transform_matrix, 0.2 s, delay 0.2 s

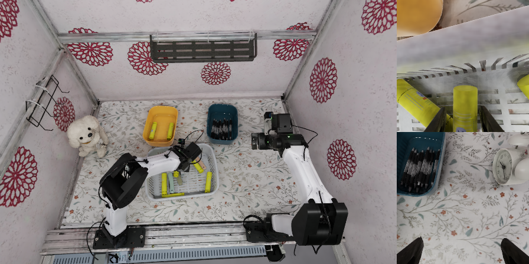R 339 -306 194, 56 0 -83, 1 -100 1, 91. L 321 83 26, 43 20 -88, -7 -97 -25, 40. Camera -113 1 951, 55 -3 -83, -4 -100 1
right matrix: 0.828 0.011 0.560 0.339 0.014 -1.000 -0.001 -0.306 0.560 0.008 -0.829 0.194; gripper: 0.091
left matrix: 0.898 -0.070 0.434 0.321 -0.169 -0.966 0.195 0.083 0.405 -0.249 -0.880 0.026; gripper: 0.040

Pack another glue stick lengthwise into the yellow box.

right matrix: 0.828 0.011 0.560 0.339 0.014 -1.000 0.000 -0.306 0.560 0.008 -0.828 0.194; gripper: 0.092
left matrix: 0.899 -0.071 0.432 0.320 -0.170 -0.966 0.195 0.083 0.404 -0.248 -0.881 0.026; gripper: 0.013
